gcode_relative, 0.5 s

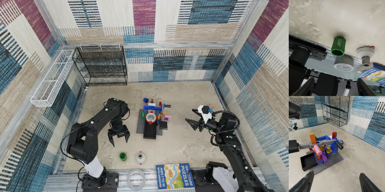R 280 -214 223, 66 73 -21, 74 -67 -1, 73. L 169 192 133, -50 -4 -87, 35 -92 -16, 68. Camera -112 48 915, 62 0 -79, -3 -100 -2

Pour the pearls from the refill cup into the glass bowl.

T1 G91 G1 X0.0 Y0.0 Z0.0 A0.0 B0.0 C0.0 S73.0
T2 G91 G1 X-27.4 Y11.5 Z-20.1 A-2.7 B3.6 C-1.4 S67.9
